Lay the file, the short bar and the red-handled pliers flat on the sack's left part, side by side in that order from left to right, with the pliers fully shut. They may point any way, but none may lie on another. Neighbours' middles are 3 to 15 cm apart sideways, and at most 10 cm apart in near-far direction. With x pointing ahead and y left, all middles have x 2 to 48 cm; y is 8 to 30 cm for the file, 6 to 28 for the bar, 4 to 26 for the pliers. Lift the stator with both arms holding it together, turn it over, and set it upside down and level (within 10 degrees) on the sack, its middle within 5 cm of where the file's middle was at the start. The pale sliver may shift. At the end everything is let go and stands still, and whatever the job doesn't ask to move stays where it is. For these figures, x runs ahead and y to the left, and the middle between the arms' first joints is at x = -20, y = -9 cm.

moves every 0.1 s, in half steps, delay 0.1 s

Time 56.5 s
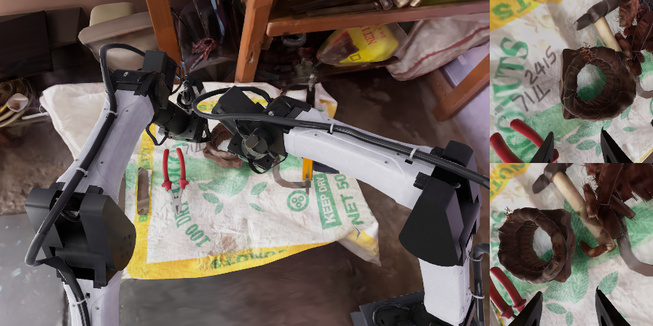C560 R500648344489589544589529464049 L474643353540588524588470463046

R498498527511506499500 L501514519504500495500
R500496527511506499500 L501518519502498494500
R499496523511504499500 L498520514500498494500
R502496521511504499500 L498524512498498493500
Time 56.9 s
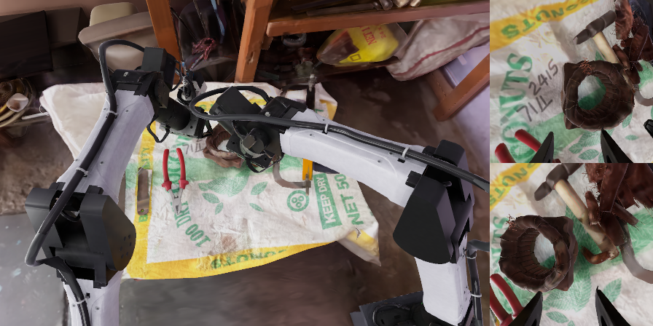C560 R500649346491588547589529464049 L475642356542586529587471461046

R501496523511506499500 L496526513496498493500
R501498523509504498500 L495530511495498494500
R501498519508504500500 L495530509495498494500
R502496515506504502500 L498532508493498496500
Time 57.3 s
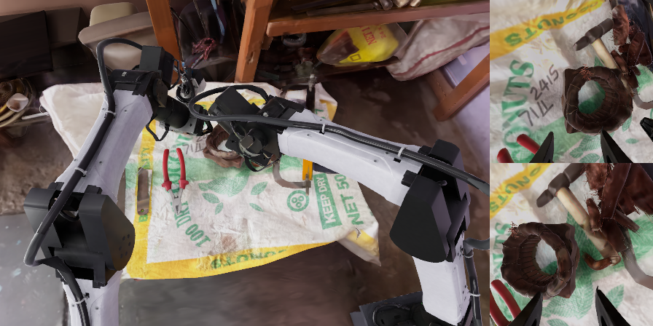C560 R500649348493586550588529463049 L475641358543585531587470461046

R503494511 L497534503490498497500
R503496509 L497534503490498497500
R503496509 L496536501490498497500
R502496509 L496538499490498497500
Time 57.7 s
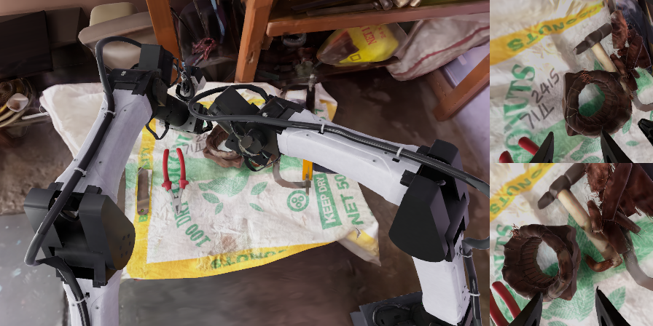C560 R500649349493586551588529463049 L475640358544584532587470460046

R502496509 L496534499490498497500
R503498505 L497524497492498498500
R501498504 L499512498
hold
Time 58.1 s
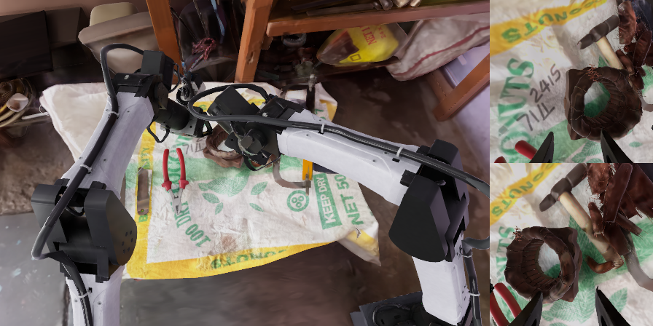C560 R500648350493585552588530463049 L475645358544585529587468462046

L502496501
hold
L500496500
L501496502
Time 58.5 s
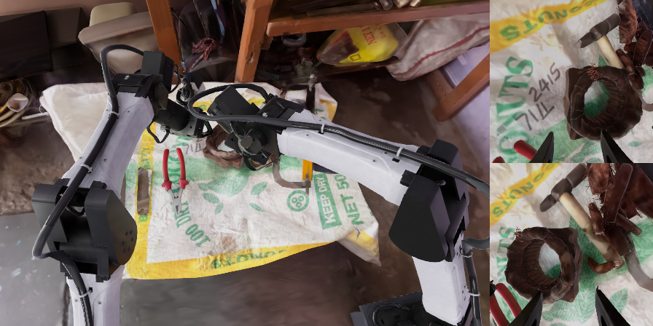C560 R500648350493585552588530463049 L475645358544585528587467463046

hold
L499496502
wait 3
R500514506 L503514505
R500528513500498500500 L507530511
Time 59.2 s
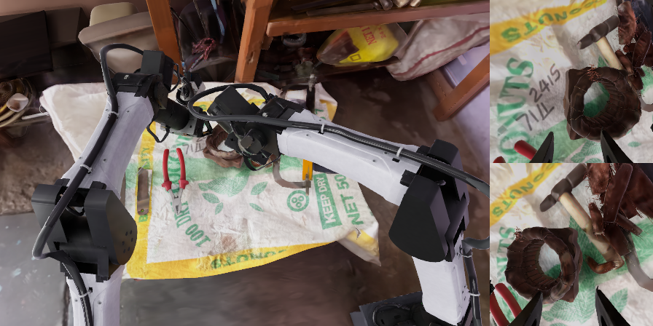C560 R500648350492585552588531463049 L475645358544585529587467463046

R501546517 L514546515500498500500
R507562517495496494500 L516554515
R513568512492496491500 L517554505
R512562508492496491500 L517554499493498502500
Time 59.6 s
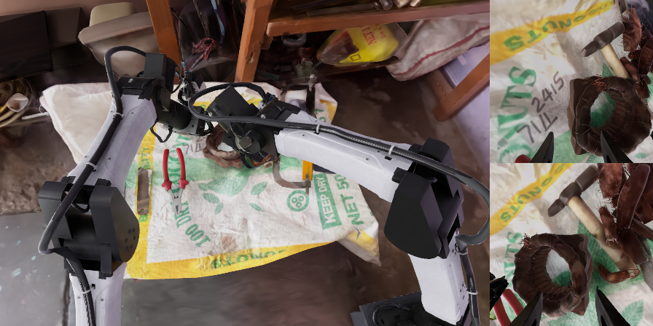C560 R498651354490583555587535464049 L475648362545584532587468463046

R509552505493496494500 L520548496493500502500
R505544504493496494500 L523544494493500504500
R508542502492496493500 L523542494494502505500
R506538502493496496500 L520534497
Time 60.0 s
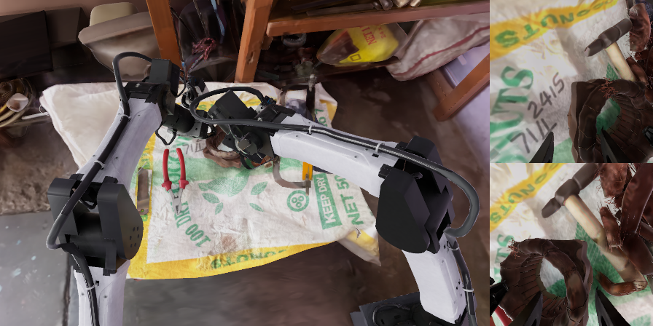C560 R498656356491583555587533464049 L477653363545584531587466464046

R503528505495496496500 L517528499
R498520506 L519526499
R494520507496496499500 L520526497
R496516507 L518528495
